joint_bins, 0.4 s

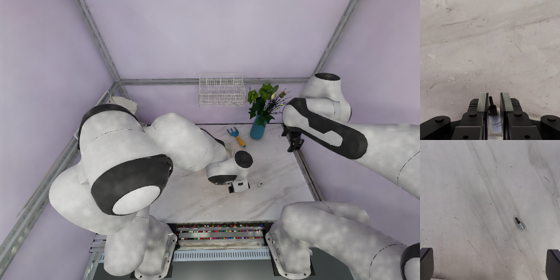R joints 1 -40 -1 -153 -1 113 46, 335 -308 319, 1 0 -100, -100 1 -1, 85. L joints -81 4 24 -151 24 157 44, 249 -58 94, 19 4 -98, -21 98 -1, 10. Camera -117 53 893, 63 -1 -77, -1 -100 0

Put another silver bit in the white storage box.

128 128 128 128 128 128 128 255 135 139 155 167 76 101 211 0
